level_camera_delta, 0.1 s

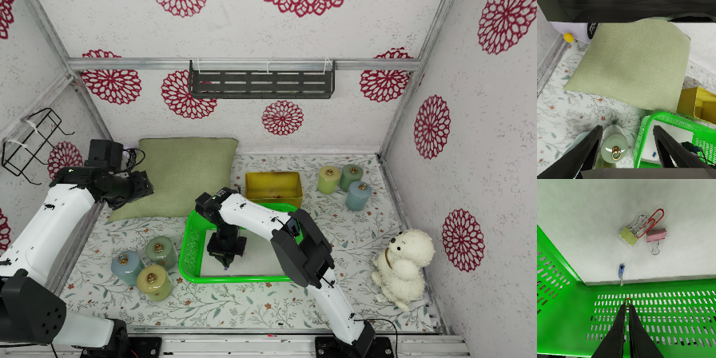R -120 790 364, -8 96 -26, 99 4 -15, 6. L -370 628 505, 2 84 55, 91 -24 33, 70. Camera 861, 0 75 67, 100 -1 0

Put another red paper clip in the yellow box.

R506450503505499506494 L500500500500500500501
